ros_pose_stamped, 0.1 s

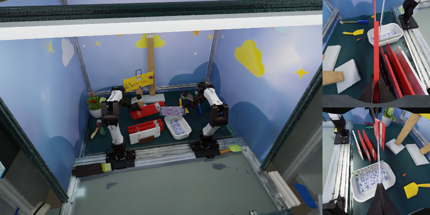R 202 -182 236, 22 74 -64, 97 -20 10, 1. L 259 141 206, 3 -77 -63, -99 6 -12, 9. Camera -795 143 1051, 77 -12 -62, -15 -99 0
right_pose: {position: {x: 0.2015, y: -0.1825, z: 0.2358}, orientation: {x: -0.686, y: -0.589, z: -0.358, w: 0.232}}
right_gripper: {position: 0.0010}
left_pose: {position: {x: 0.2589, y: 0.1405, z: 0.2060}, orientation: {x: 0.602, y: -0.674, z: 0.331, w: 0.273}}
left_gripper: {position: 0.0086}

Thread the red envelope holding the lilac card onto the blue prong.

right_pose: {position: {x: 0.1983, y: -0.1818, z: 0.2420}, orientation: {x: -0.666, y: -0.578, z: -0.385, w: 0.273}}
right_gripper: {position: 0.0000}
left_pose: {position: {x: 0.2561, y: 0.1471, z: 0.1930}, orientation: {x: 0.613, y: -0.666, z: 0.316, w: 0.284}}
left_gripper: {position: 0.0000}
